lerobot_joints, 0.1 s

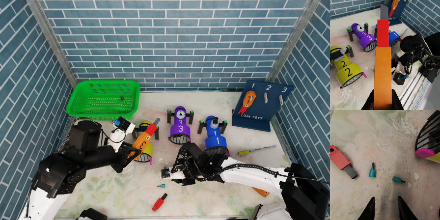R joints 52 86 48 -18 -15 -47, 189 10 80, 12 59 -80, 95 15 26, 34. L joints -23 51 71 -60 27 1, 184 139 318, 44 -69 -58, -69 -67 27, 18. Camera -106 45 886, 63 0 -78, -1 -100 0
{"right_j1.pos": 51.8, "right_j2.pos": 86.2, "right_j3.pos": 48.2, "right_j4.pos": -18.0, "right_j5.pos": -15.1, "right_j6.pos": -47.4, "right_grip.pos": 36, "left_j1.pos": -22.9, "left_j2.pos": 51.3, "left_j3.pos": 71.3, "left_j4.pos": -60.2, "left_j5.pos": 27.2, "left_j6.pos": 1.2, "left_grip.pos": 19}

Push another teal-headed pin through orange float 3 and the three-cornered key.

{"right_j1.pos": 53.0, "right_j2.pos": 90.6, "right_j3.pos": 51.1, "right_j4.pos": -21.3, "right_j5.pos": -17.3, "right_j6.pos": -41.3, "right_grip.pos": 36, "left_j1.pos": -21.0, "left_j2.pos": 50.3, "left_j3.pos": 70.5, "left_j4.pos": -62.1, "left_j5.pos": 24.4, "left_j6.pos": 4.1, "left_grip.pos": 0}
